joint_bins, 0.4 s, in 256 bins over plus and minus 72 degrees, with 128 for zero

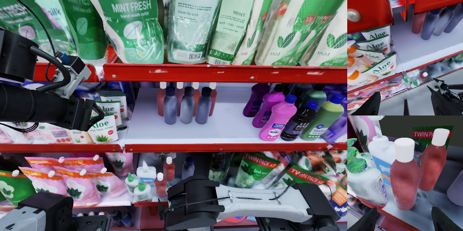R joints 85 180 64 81 57 30, 170 43 115, 87 37 -31, 40 -92 0, 76. L joints -13 38 54 -59 6 5, 199 245 581, 69 -28 -67, -37 -93 1, 70. Camera -116 53 831, 76 -6 -64, -6 -100 3

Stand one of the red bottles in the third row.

115 131 139 130 117 117 209 128 128 128 128 128 128 191
